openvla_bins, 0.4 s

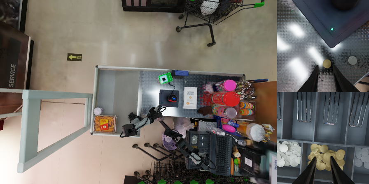R 615 635 1193, 40 3 92, 3 100 -4, 34. L 198 194 1278, 32 -34 88, 76 65 -3, 34. Camera 1308, 0 -4 -100

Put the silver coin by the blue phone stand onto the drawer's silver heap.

129 129 128 128 128 128 93 129 127 128 129 129 127 93
